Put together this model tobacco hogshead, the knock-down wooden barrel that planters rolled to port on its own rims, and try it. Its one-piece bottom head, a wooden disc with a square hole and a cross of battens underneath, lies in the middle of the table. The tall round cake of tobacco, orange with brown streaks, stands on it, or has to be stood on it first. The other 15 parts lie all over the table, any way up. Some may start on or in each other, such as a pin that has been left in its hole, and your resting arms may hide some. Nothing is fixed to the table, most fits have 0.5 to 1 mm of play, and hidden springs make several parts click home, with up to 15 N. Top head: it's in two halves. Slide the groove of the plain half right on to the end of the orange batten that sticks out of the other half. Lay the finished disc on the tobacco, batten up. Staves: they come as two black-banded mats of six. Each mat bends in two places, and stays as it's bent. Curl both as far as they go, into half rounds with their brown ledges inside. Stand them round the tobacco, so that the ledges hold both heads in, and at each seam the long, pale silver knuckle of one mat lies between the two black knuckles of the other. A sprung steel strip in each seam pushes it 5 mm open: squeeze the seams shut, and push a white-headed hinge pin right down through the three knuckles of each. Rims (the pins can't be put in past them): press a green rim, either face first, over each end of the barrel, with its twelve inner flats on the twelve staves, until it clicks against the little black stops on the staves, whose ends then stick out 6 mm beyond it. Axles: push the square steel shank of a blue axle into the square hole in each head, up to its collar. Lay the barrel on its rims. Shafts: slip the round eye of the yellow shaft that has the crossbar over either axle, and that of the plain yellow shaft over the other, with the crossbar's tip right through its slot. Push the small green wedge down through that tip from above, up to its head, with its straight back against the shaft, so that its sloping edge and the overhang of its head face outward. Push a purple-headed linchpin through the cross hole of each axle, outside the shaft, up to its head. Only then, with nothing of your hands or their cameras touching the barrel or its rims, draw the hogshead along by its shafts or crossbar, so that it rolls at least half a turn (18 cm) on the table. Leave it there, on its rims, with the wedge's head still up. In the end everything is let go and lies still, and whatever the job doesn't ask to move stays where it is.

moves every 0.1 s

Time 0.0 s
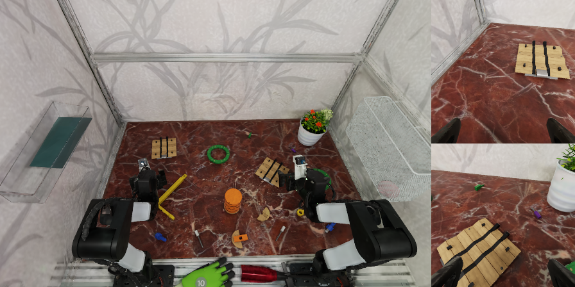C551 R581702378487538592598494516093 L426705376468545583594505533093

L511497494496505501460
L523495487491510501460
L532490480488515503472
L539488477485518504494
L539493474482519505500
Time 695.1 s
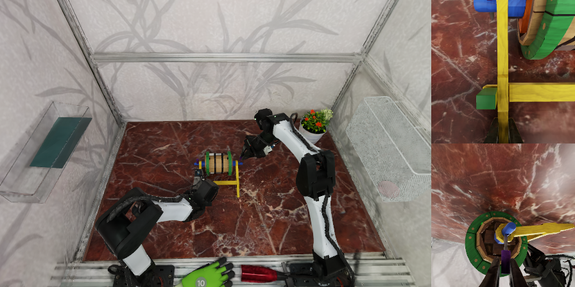C551 R530700389443582493533515407010 L484719361500573568600500501010

R498506497
R498505497
R498506497
R498505497
R498505497
R498505497
R498505497
R498505497
R500499499500500499500
R502494501500501500500
R502494500
R502494500
R501494500
R501494500
R500494500
R500494499
R500494500
R501494500
R500494501
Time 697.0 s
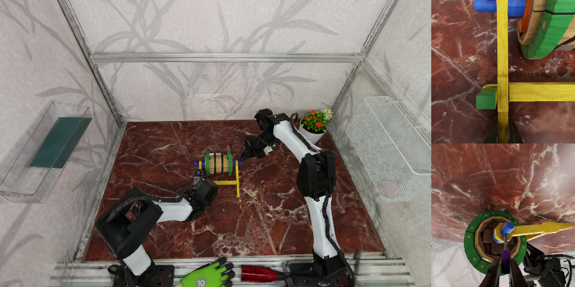C551 R530700388443582493533515407010 L484719361500573568600500501010

R500495501
R499495502
R500497502
R500497502
R500498501
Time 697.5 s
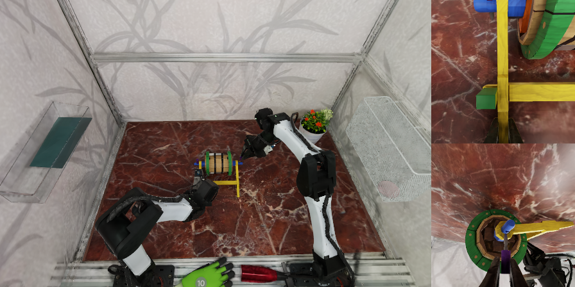C551 R530699389443582493533515407010 L484719361500573568600500501010

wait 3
R498499498
R496499496501499500500
R497499497
R498499497
R498499497
R498499497
R498499497
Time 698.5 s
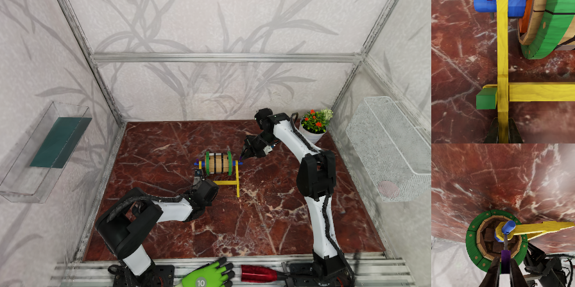C551 R530700389443582493532515407010 L484719361500573568600500501010

R498498497
R499496498
R500495499
R500496500
hold
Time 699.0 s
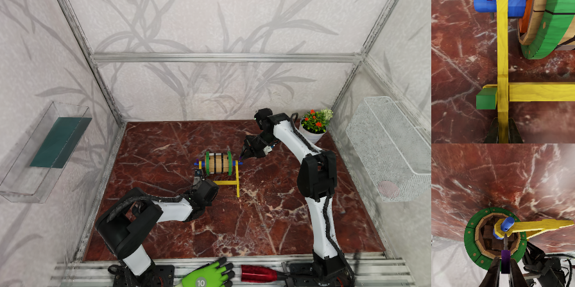C551 R530699388443582494533516407010 L484719361500573568600500501010

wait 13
R502503501
R504505502
R504507502
R505508502
R502510501
R500510501
R500508501
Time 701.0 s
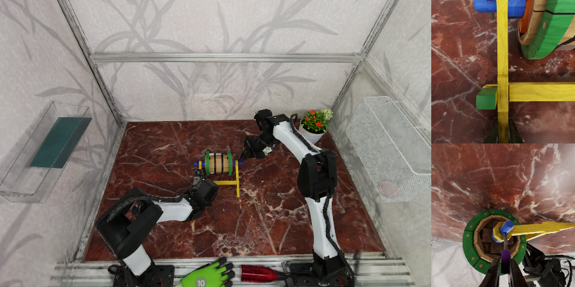C551 R530700388443582494533516407010 L484719361500573568600500501010

R501506502
R501505501
R501505501
R501505501
R501505501
R501505501
R501505501
R501504501
R501504501
R500499500
R500494499
R500494499
R500495499
R500495499
R500494499
R500494499
R500494499
R500495499
